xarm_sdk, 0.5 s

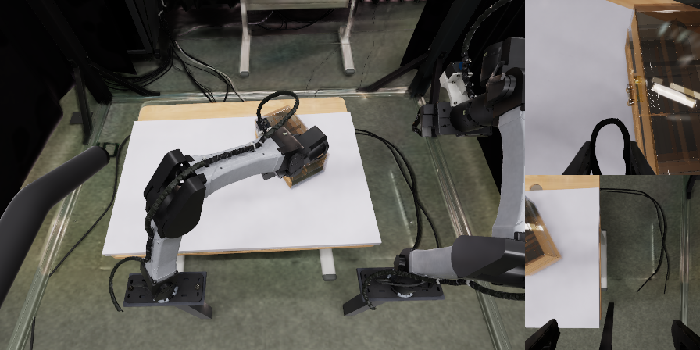R 275 -349 318, 47 2 -88, 1 -100 -2, 93. L 319 24 138, 59 23 -77, 41 -91 3, 34. Camera -148 36 842, 51 1 -86, -2 -100 -2
right.set_servo_cartesian([275.5, -348.5, 317.7, -178.6, -28.1, -0.2])
right.set_gripper_position(850)
left.set_servo_cartesian([319.3, 24.5, 137.8, 177.6, -39.2, 25.5])
left.set_gripper_position(307)

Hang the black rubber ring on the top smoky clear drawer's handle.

right.set_servo_cartesian([275.5, -348.5, 317.8, -178.6, -28.2, -0.2])
left.set_servo_cartesian([325.4, 29.5, 157.2, 168.6, -41.2, 31.4])
left.set_gripper_position(302)
